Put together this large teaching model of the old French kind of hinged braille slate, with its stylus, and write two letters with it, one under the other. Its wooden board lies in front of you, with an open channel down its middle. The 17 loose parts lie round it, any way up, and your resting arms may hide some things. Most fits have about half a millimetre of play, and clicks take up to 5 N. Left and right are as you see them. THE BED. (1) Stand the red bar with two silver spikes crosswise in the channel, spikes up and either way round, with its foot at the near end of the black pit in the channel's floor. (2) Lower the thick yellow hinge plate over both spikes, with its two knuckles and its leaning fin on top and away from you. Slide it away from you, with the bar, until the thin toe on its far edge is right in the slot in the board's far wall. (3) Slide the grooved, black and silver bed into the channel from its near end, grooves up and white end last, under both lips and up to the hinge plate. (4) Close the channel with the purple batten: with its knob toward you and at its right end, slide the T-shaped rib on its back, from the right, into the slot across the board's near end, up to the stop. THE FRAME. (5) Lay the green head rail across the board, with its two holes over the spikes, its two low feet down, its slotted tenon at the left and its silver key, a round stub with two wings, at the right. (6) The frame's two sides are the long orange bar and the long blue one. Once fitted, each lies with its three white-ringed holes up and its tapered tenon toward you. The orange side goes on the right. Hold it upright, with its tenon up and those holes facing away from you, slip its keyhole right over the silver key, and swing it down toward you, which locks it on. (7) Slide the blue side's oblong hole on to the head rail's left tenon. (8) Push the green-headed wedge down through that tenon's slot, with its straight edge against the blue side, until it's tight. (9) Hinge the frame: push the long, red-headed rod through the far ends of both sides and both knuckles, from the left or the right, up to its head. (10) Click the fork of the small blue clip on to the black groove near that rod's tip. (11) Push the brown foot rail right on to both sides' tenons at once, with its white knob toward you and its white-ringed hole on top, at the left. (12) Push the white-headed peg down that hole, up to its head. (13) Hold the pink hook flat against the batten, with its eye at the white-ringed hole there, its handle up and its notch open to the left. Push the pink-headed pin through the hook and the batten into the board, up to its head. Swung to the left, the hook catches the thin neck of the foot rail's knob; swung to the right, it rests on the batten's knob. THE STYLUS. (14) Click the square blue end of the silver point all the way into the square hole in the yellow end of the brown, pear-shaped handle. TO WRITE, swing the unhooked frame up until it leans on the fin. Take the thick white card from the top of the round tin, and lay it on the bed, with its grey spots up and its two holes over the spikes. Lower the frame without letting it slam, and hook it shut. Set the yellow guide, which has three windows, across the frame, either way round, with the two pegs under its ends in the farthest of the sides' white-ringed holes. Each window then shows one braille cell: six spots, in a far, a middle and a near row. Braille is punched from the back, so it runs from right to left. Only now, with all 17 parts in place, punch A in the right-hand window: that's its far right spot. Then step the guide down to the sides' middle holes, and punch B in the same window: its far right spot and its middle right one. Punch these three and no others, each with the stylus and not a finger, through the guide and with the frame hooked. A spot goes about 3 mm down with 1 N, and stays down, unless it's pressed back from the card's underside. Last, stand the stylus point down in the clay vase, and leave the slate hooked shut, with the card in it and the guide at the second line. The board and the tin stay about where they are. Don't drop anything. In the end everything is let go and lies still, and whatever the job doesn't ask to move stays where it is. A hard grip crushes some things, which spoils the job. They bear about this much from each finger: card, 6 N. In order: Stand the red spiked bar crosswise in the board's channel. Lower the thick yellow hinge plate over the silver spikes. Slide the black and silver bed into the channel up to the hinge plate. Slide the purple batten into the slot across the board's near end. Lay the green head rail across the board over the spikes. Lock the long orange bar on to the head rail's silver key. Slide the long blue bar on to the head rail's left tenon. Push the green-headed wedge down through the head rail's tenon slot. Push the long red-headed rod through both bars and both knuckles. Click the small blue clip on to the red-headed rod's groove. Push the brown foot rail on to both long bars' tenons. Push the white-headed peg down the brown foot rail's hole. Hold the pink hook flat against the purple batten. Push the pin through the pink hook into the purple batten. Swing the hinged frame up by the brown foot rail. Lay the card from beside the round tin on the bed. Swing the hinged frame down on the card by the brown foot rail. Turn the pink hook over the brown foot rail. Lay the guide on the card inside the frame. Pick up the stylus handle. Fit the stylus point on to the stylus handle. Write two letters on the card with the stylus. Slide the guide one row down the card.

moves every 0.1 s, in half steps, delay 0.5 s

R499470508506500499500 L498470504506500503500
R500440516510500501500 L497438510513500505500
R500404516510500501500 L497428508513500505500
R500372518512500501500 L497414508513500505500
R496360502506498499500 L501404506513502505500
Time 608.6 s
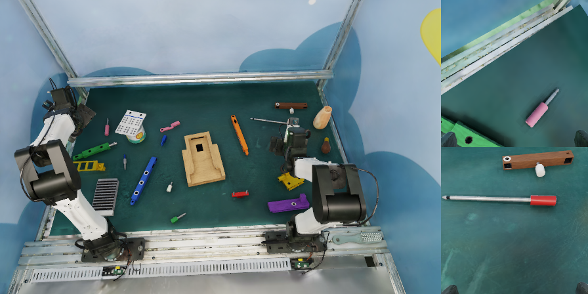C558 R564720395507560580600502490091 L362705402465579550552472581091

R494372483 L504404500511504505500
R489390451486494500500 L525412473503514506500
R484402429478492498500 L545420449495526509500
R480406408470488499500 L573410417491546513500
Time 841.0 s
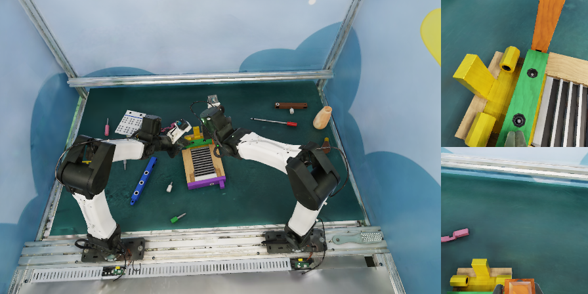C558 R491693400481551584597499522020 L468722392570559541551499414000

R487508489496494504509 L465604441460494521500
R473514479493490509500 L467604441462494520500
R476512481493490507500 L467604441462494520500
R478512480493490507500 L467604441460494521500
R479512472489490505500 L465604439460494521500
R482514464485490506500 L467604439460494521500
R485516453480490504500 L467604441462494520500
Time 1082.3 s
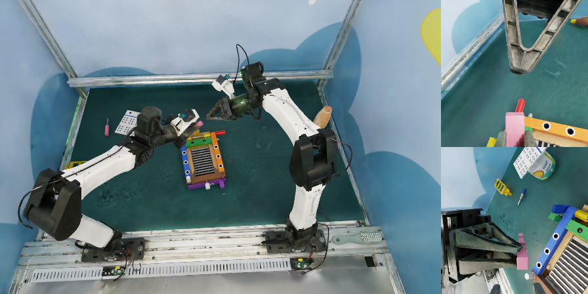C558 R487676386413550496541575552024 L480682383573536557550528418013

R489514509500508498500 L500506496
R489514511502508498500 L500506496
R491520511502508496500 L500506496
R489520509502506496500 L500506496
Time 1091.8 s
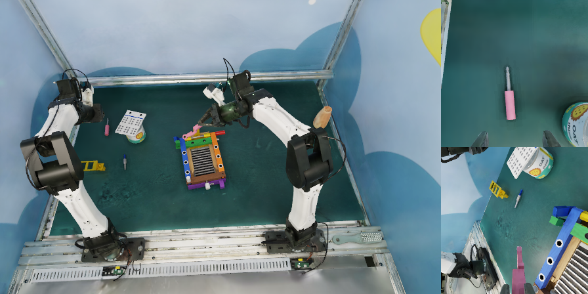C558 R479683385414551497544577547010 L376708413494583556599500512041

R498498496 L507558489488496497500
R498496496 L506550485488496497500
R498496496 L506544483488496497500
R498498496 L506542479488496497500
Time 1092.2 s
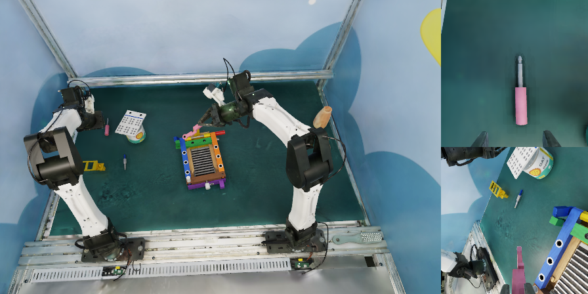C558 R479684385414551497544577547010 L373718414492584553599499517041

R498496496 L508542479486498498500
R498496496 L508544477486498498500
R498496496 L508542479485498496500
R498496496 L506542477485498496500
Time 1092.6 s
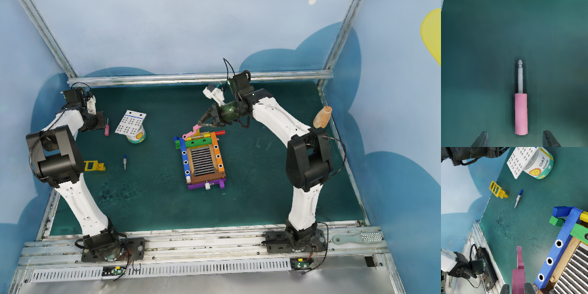C558 R479684385414551497544576548010 L373721415491584554598499517041

R500496496 L506542477485498496500
R500496496 L506540477485498496500
R500498498 L508542477485498496500
L506540477485498496500
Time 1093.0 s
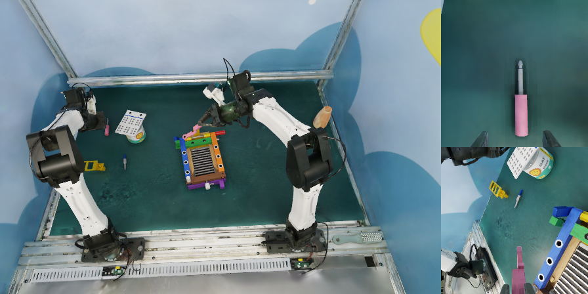C558 R479683385414551497543576548010 L373721415491584554598500518041

L506542477485498496500
L506542477485498496500
L506542477485498496500
L508542477485498496500
L508542477485498496500
L506538477486498498500
L506532479488498497500
L506532481488498497500
L506530481488498497500
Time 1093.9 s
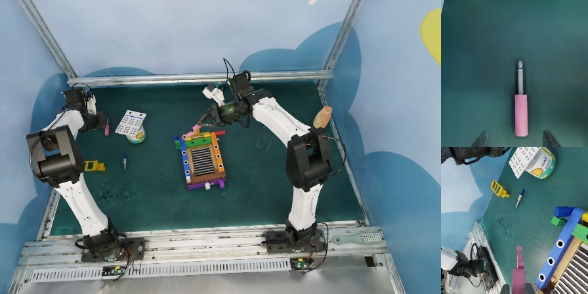C558 R479683385413550497542577548010 L373721415491584554598500518041

L506530481488498497500
L506532481488498497500
L506532481488498497500
L506530481488498497500
L506530481488498497500
L503516490494498499500
L500500500500500500500
L502504498
L504508496498500498500
L505512491
L507518487492498499500
L506520485492498499500
L508524483490500497500
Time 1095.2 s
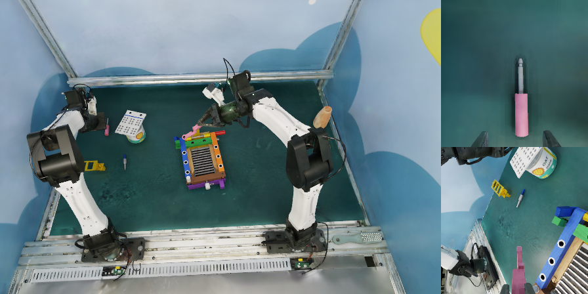C558 R478683385413550496542577549010 L373722415491584554598500518041

L510526481490500497500
L510528481488498497500
L512532479485498496500
L511534477485498496500
L509532477485498496500
L508532477486498498500
L508532477486498498500
L508532479488498497500
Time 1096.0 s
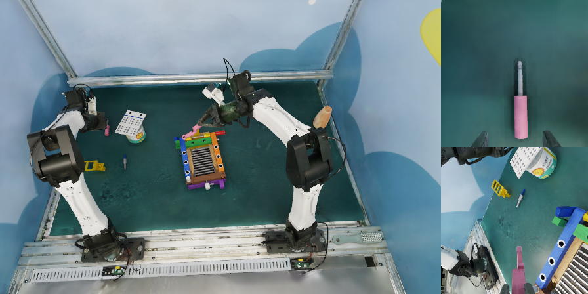C558 R478683385413550496542577549010 L373722416491584554598500517041

L508532479487498495500
L508532479487498495500
L508530479488498497500
L508530479488498497500
L508530479488498497500
L508530479488498497500
L506530479488498497500
L506526481488498497500
L504520485492498497500
L503514490494498497500
L503512492
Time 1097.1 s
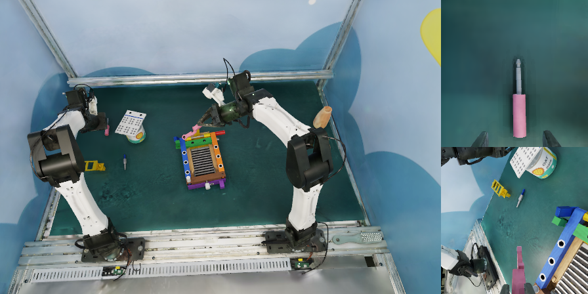C558 R478683385413550496542577549010 L374722415491584553598500517041

L501510492
L501510492
L501510492
L501510492
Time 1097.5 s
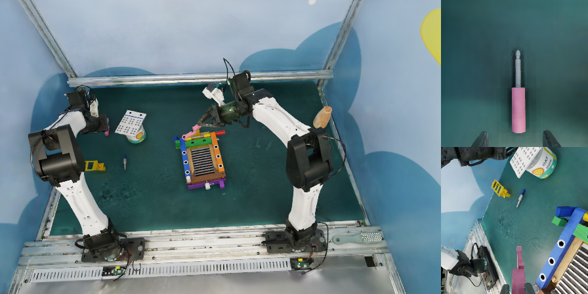C558 R478683385413550496542577549010 L374725414491586551598500518041

L503510494
L501510494
L502508496
L502504498
L500504498
L500504498
L496510498
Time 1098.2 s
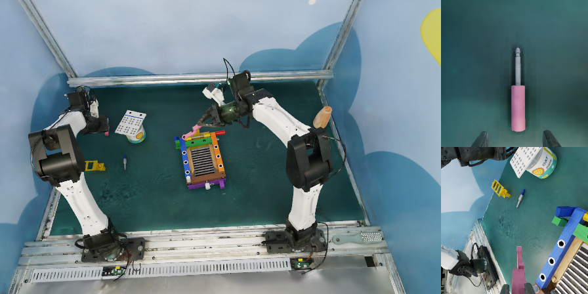C558 R478683385413550496542577549010 L374725413491586550598499518041

L490514499
L488526503
L489532507
L489524509
L491518513
L496512515
L498512514
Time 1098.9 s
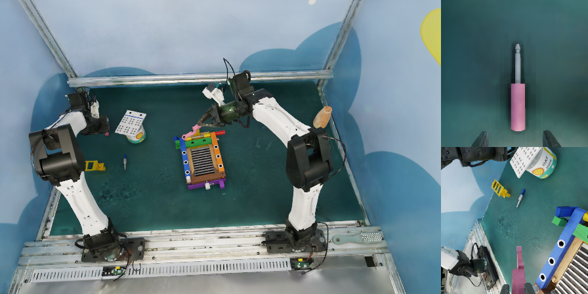C558 R478683385413550496542577549010 L374727413492587548598499518041

L501514512
L501514512
L501516512
L501512510
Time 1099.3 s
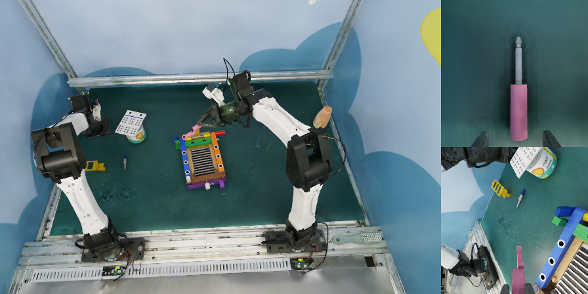C558 R478683385413550496542577549010 L374732413492588547598499518041

L503510510
L503508510
L501504510
L501504508
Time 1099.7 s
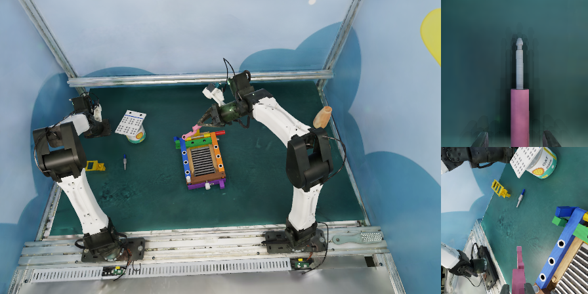C558 R478683385413550496542577549010 L374734414492588547598499519041

L499502506
L499500506
L499500506
L501502506
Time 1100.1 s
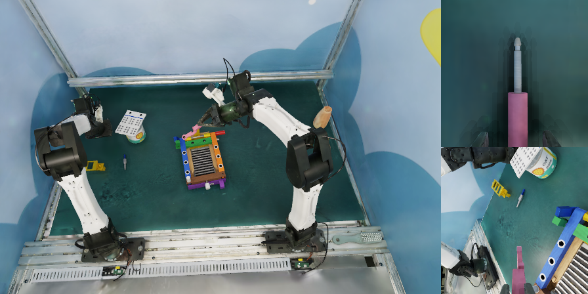C558 R478683385413550496542577549010 L374736415492588548598499518041

L499502506
L501502506
L499500506
L499500506
L499500506
L499500506
L499500506
L499500506
L500500504
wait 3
L500500500498500500492
L500500500498500500492
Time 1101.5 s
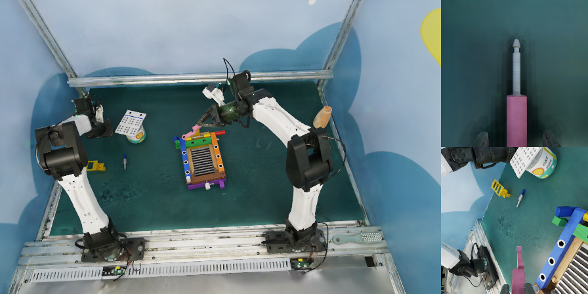C558 R478683385413550496542577549010 L375736415492587548598499518041

L500500500500502500484
L500498500500502500484
L500498500500502500484
L500498500500502500487
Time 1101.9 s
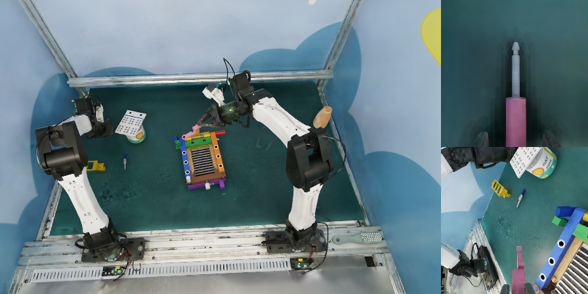C558 R478683385413550496542577549010 L375736416492587549598499518040

L500498500500502500489
L500498500500502500490
L500498500500502500495
L500498500500500500495
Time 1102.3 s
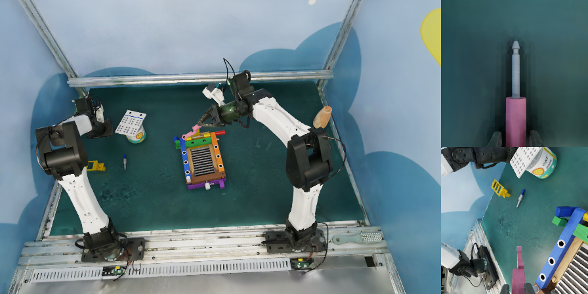C558 R478683385413550496542577549010 L375736416492587549598499519019

L498498500500500500495
hold
hold
hold
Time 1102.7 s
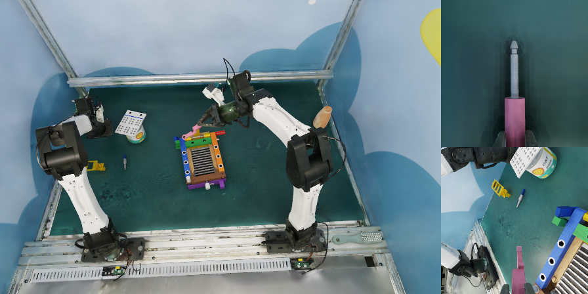C558 R478683385413550496542577549010 L375736416492587549598499519014

L492472503504500502490
L485446508508500503490
L478430504508500503490
L470416503508500503490
L464386504511500505490
L464362504511500505490
L484338498510502503490
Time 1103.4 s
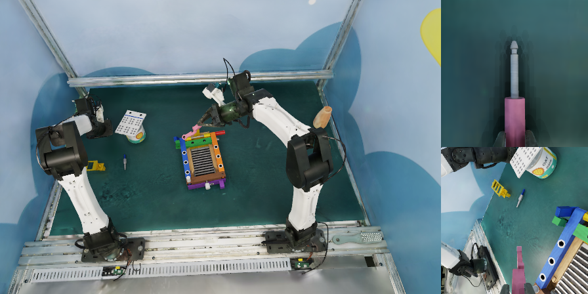C558 R478683385413550496542577549010 L375736416492587549598499518014

L501328488508502501490
L537330470504500498490
L563336455501496494490
L602354440497490488490
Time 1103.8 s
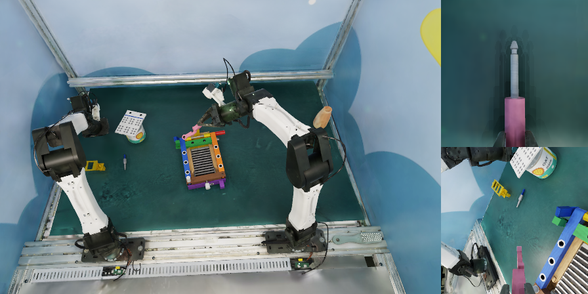C558 R478683385413550496542577549010 L371731415491588547598500519014

L631368433494484487490
L649388427492476485490
L648404421490468485490
L643420414492462487490
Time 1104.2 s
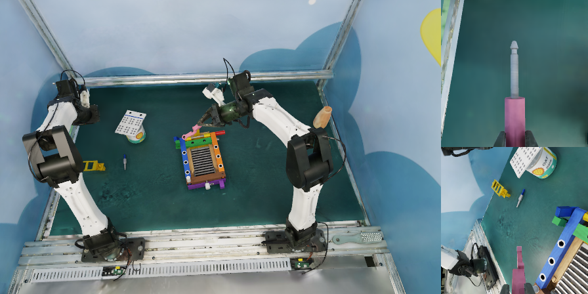C558 R478683385413550496542577549010 L371710414490586550598500520014

L637432408492456487490
L632442399497452488490
L627452393499448490490
R508482481504500502491 L618466386503444492490
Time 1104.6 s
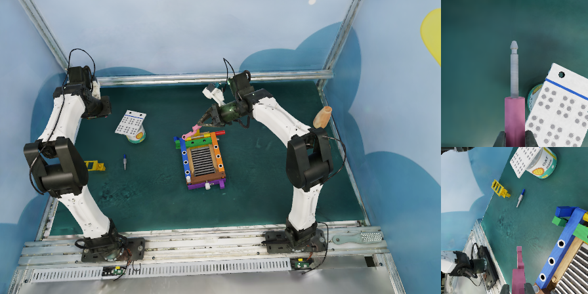C558 R478683385413550496542577549010 L393694407494588547598495521014

R516464464508498503491 L609480379505442493490
R534458428514494500491 L599496374509440493490
R547454402518492500491 L591500377517440492490
R564476372526484495491 L585510382525448489490
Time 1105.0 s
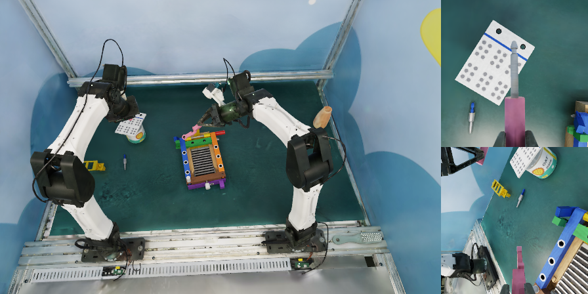C558 R478683385413550496542577549010 L421685396495590543594490533014

R573496359529480493491 L584514388531454487490
R576522355539470488491 L583526396529474487490
R579538356547464485491 L586534404526490485490
R574560369556454482491 L585556410519510490490
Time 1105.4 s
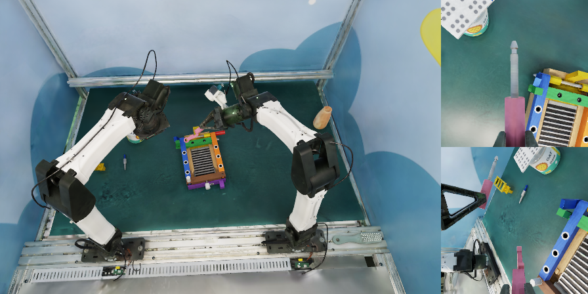C558 R482680378413549497541576551010 L446684378492590543587485548014

R571576377564446481491 L589570412513522494490
R556594407568436480491 L589580416512528497490
R543604433570430480491 L591590417510532497490
R520614480566428483491 L585608428510528499490
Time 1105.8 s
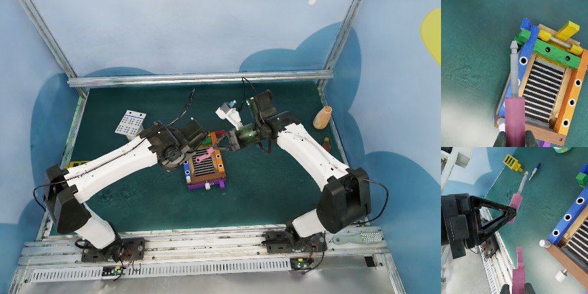C558 R493678355414551496536566566010 L466691357492587549582478553014

R503620510562430483491 L580614439508524497490
R478602555555440490491 L566604462509516495490
R461586585550448494491 L554592480509510493490
R457564587540464500491 L532564500509502493490
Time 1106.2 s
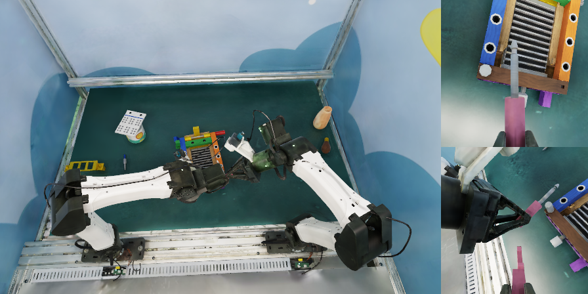C558 R504688337419559492520539590010 L482705339503586552589474537014

R457542585534474502491 L517542512509498495490
R472534553523484504491 L504524516508496497490
R487540528512492499491 L496518517508496499490
R496534515506496497491 L487516513508496503490
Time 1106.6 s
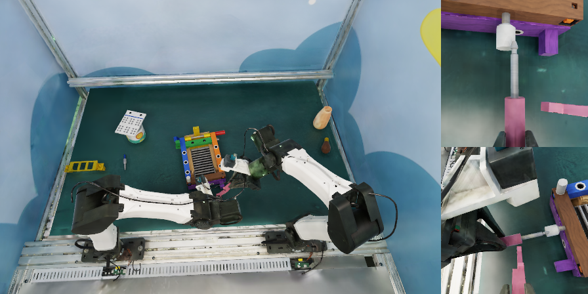C558 R504706337428567483492516598010 L494725327510586550594476523014

R499530510 L485514512507498505490
R499520510500498496491 L481510512507496509490
R496510515500500498491 L477506511507496509490
R501512506498500496491 L475504511507496511490
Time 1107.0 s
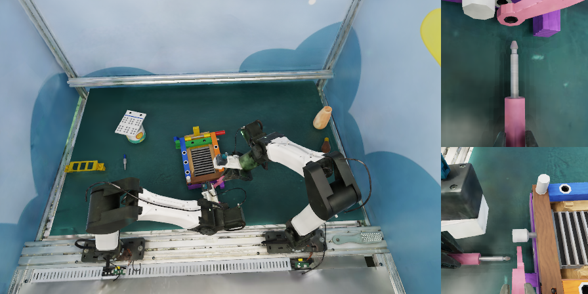C558 R499715348429569484479502598010 L499732326515585551593471521014

R504516498495500494491 L477502511507496509490
R506514495493500495491 L477502511507498509490
R506514495493500495491 L477502511507498509490
R506514495493500495491 L477502511507496509490
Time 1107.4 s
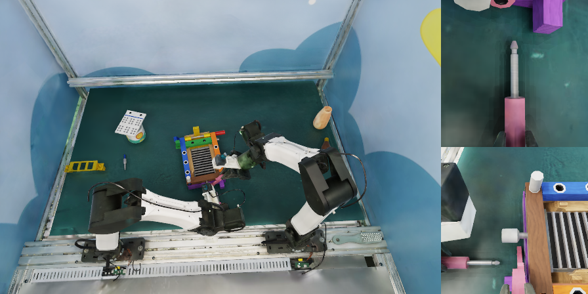C558 R498717350429569485478499598010 L499734326516585551593470521014

R506514495493500495491 L479500510507496509490
R506514495493500495491 L479500510507496509490
R504514496493500495491 L479500510507498509490
R504514496493500495491 L479500510507498509490
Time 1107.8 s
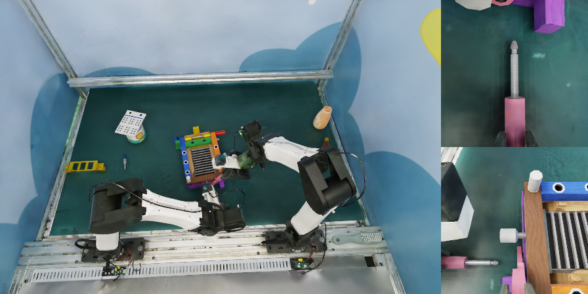C558 R498717351429569485478498598010 L499735326516585551593470521014

R504512496493500495491 L479500510507496509490
R506512495493500495491 L479500510507496509490
R506512495495500494491 L479500510507496509490
R504512496493500495491 L479500510507498509490
R504512496493500495491 L479500510507498509490
R506512495493500495491 L479500510507496509490
R506512495493500495491 L479500510507496509490
R504512496493500495491 L479500510507496509490
R504512496493500495491 L479500510507498509490
R504512496493500495491 L479500510507498509490
R506510495493500495491 L479500510507496509490
R506510495493500495491 L479500510507496509490
R504510496493500495491 L479500510507496509490
R504510496493500495491 L479500510507498509490
R504510496493500495491 L479500510507498509490
R506510495493502495491 L479500510507496509490
R506510495493502495491 L479500510507496509490
R506510495493502495491 L479500510507496509490
R502506500496500496491 L489500505505498506490
R500502502498500500491 L498500502502500500490
R500506504 L493500507
R500510504496502498491 L487502513502498504490
R500510504494502499491 L480504516503498508490
R502512504494502499491 L476502521505498509490
R502508504494502499491 L474504521505498511490
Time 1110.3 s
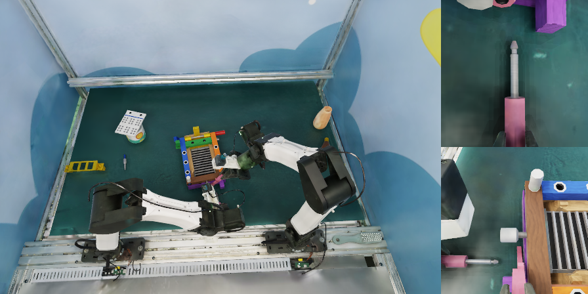C558 R498718351429569485477498597010 L499735326516585551593470521014

R502506504 L472504521507500511490
R502504502 L470504523508500513490
R502504502 L468504524508498513490
R502504502 L472500523509498511490
